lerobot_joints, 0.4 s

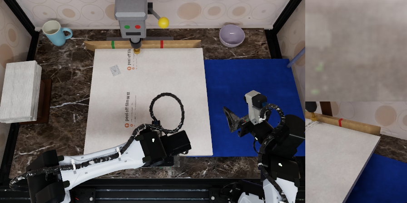R joints -16 40 30 -13 -42 -16, 275 -270 240, 85 44 -29, 46 -89 -1, 78. L joints -69 103 81 -62 -1 -71, 127 -24 115, 6 -8 -99, 3 -100 8, 92. Camera -6 -15 942, 39 1 -92, 0 -100 -1
{"right_j1.pos": -15.5, "right_j2.pos": 40.4, "right_j3.pos": 29.9, "right_j4.pos": -13.0, "right_j5.pos": -42.2, "right_j6.pos": -15.9, "right_grip.pos": 84, "left_j1.pos": -69.1, "left_j2.pos": 102.9, "left_j3.pos": 80.7, "left_j4.pos": -62.4, "left_j5.pos": -1.4, "left_j6.pos": -71.0, "left_grip.pos": 100}

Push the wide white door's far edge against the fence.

{"right_j1.pos": 12.5, "right_j2.pos": 54.6, "right_j3.pos": 30.4, "right_j4.pos": 0.1, "right_j5.pos": 0.1, "right_j6.pos": 16.0, "right_grip.pos": 65, "left_j1.pos": -65.9, "left_j2.pos": 105.1, "left_j3.pos": 82.2, "left_j4.pos": -62.6, "left_j5.pos": -4.5, "left_j6.pos": -68.6, "left_grip.pos": 100}
